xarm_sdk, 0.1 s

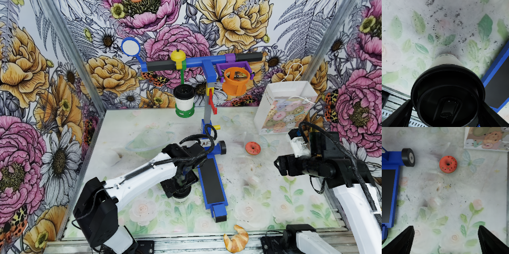R 234 -291 236, 57 9 -82, 15 -99 -1, 81. L 196 107 123, 6 4 -100, 50 -87 -1, 82. Camera -109 72 860, 64 -2 -77, -3 -100 0
right.set_servo_cartesian([233.9, -291.5, 236.0, -179.4, -34.9, 8.1])
right.set_gripper_position(733)
left.set_servo_cartesian([196.0, 106.6, 123.0, -179.6, -4.2, 30.1])
left.set_gripper_position(738)

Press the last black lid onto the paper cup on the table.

right.set_servo_cartesian([230.5, -280.3, 233.1, -178.9, -35.4, 8.4])
right.set_gripper_position(737)
left.set_servo_cartesian([192.4, 109.4, 113.6, -177.7, -3.7, 29.9])
left.set_gripper_position(697)
